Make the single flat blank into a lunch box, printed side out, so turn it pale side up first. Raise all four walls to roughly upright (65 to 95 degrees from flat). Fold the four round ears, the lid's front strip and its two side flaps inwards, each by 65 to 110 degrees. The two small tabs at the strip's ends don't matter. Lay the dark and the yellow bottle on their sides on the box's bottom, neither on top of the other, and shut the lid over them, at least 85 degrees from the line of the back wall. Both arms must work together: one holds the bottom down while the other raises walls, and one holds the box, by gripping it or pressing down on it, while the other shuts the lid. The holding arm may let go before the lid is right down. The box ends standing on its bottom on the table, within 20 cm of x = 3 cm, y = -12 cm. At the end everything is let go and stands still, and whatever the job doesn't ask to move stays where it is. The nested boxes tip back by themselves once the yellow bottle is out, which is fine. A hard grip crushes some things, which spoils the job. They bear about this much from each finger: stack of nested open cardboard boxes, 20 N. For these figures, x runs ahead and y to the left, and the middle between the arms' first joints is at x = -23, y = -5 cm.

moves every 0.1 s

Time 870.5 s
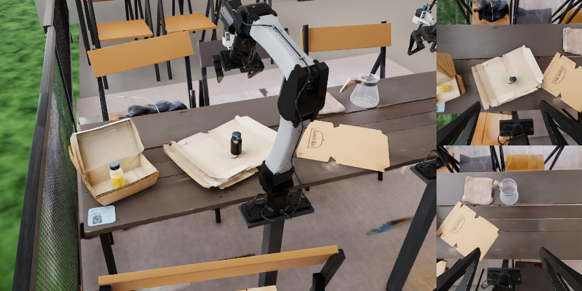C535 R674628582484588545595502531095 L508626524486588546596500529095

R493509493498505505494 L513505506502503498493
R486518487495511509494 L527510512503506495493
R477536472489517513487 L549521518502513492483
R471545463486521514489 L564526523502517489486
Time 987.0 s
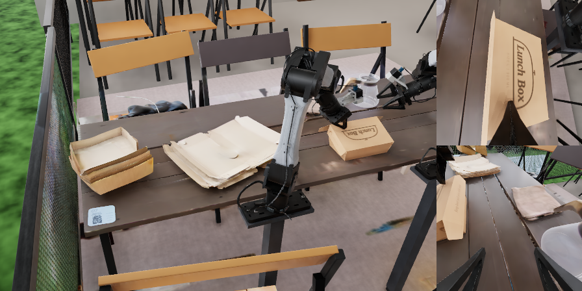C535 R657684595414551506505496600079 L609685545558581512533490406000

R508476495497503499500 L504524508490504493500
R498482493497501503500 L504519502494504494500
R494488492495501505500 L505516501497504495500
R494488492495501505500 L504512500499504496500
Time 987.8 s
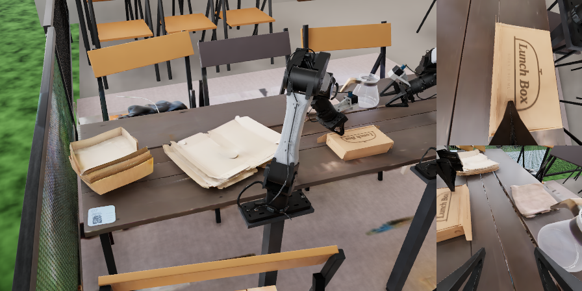C535 R659683595416553507505496600079 L609692546559580506532483407000

R495488492496502505500 L494468490496504501500
R495488493496501505500 L476453490501505506514
R496488495497501504500 L459442492508506509513
R497491498498501504500 L441449490510506512529
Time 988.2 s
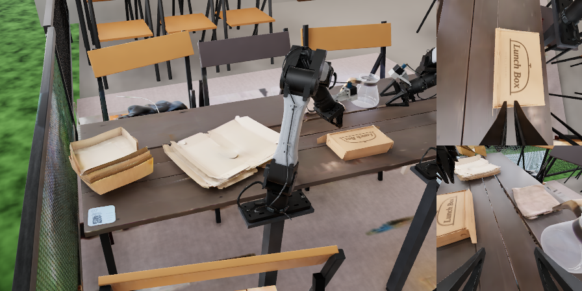C535 R658681593414551506506500600079 L602680545555583508531488406017

R498494500 L432464486508505513518
R499497501 L445479488505504511519
L460486491503503507510
L480495491500504504506
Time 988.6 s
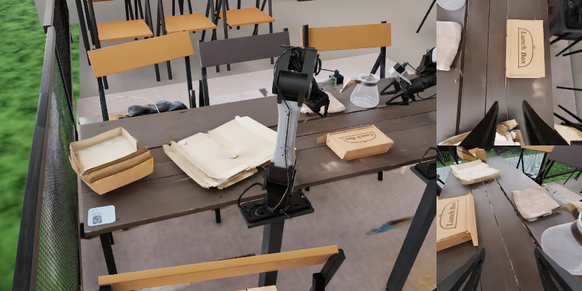C535 R658679593413549506507501600079 L586670545547587516533500405040

L490500492499503502500
L496502493498503501500
L498501494499503500500
L498500495499503500500
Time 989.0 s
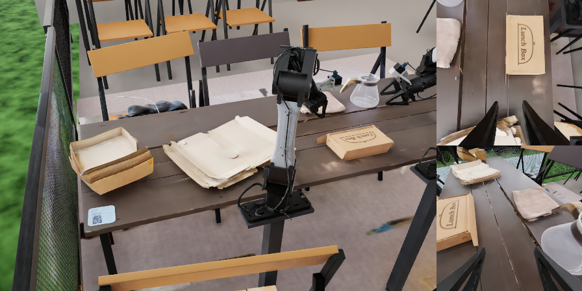C535 R658679593413549506507501600079 L585670544546587515532500405040

L498500495
L499500496
L500499497
L501499498
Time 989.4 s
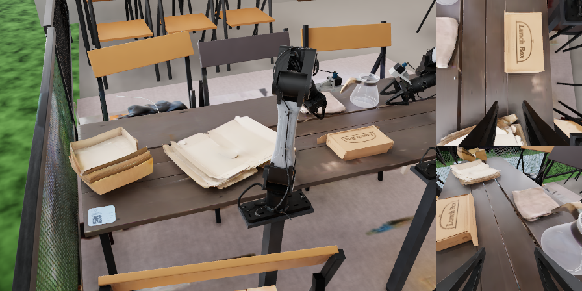C535 R658679593413549506507501600079 L584670543546588514530500405040

L501499499
hold
hold
hold
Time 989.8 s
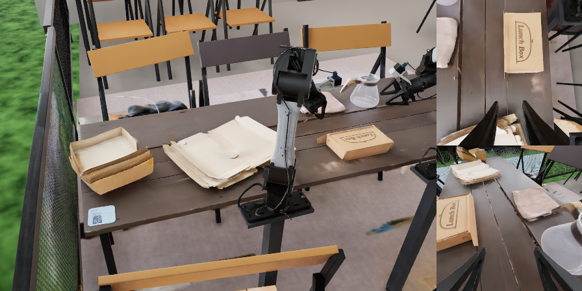C535 R658679593413549506507501600079 L584670543546588514530499405040

hold
hold
hold
hold
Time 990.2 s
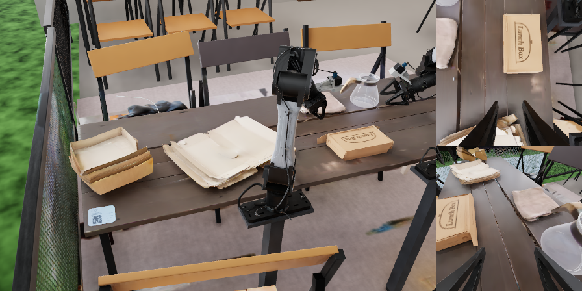C535 R658679593413549506507500600079 L584670543547587514529499404040

hold
hold
hold
hold
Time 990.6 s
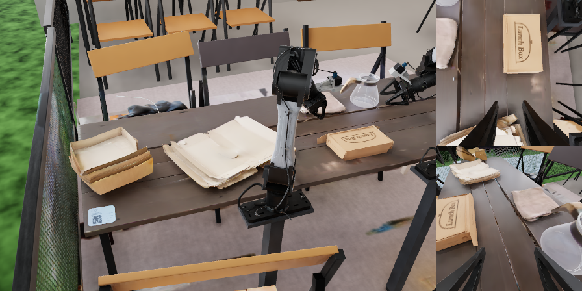C535 R658679593413549506507500600079 L584670543547587514529499404040

hold
hold
hold
hold
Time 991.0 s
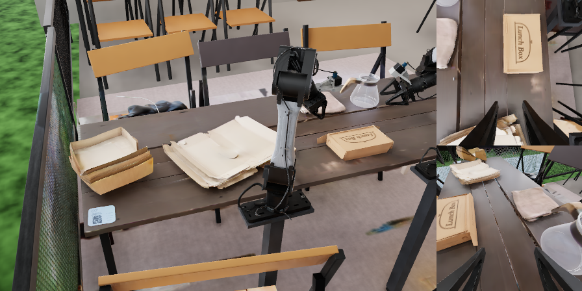C535 R658679593413549506507500600079 L584670543547587514529499404040

hold
hold
hold
hold
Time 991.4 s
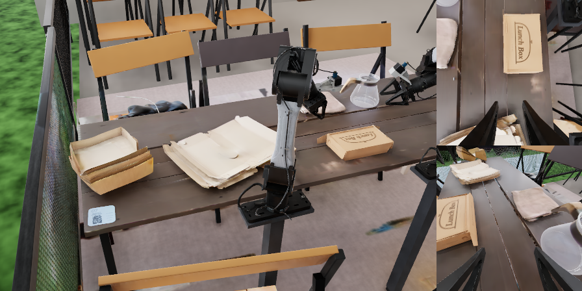C535 R658679593413549506507500600079 L584670543547587514529499404040

done
